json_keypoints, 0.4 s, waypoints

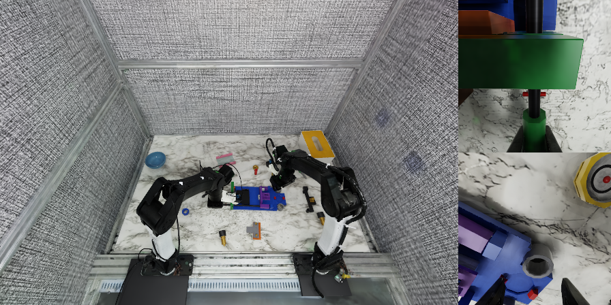R 335 -191 54, 1 5 -100, 49 -87 -4, 51. L 250 118 41, 1 1 -100, -100 3 -1, 16. Camera -138 52 897, 64 0 -77, 0 -100 -1
{"right": {"points": [333.1, -197.1, 173.5, 317.4, -160.4, 54.9, 351.9, -222.4, 52.4]}, "left": {"points": [248.8, 116.6, 161.1, 232.2, 118.5, 41.0, 267.8, 117.3, 41.3]}}

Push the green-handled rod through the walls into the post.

{"right": {"points": [335.6, -196.9, 146.9, 319.1, -159.4, 28.6, 353.5, -222.3, 25.6]}, "left": {"points": [248.8, 116.6, 161.1, 240.0, 118.2, 41.1, 260.0, 117.6, 41.2]}}
